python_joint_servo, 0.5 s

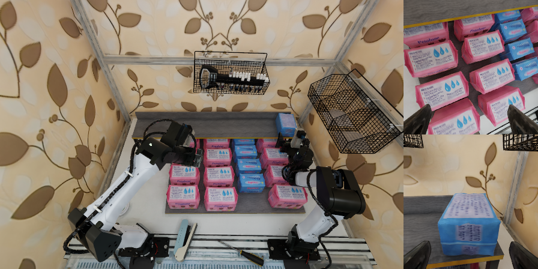R joints -8 100 36 66 -1 0, 466 -366 183, 99 -11 3, -11 -99 0, 92. L joints -32 77 83 -62 3 -18, 280 121 262, 46 -34 -82, -31 -93 21, 92. Camera -123 69 882, 64 1 -77, 1 -100 0
right.servo_j([-0.140, 1.749, 0.624, 1.160, -0.026, -0.007])
right.gripper.move(0.092)
left.servo_j([-0.552, 1.336, 1.453, -1.075, 0.047, -0.316])
left.gripper.move(0.092)

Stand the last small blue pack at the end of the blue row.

right.servo_j([-0.143, 1.756, 0.624, 1.138, -0.051, -0.010])
right.gripper.move(0.093)
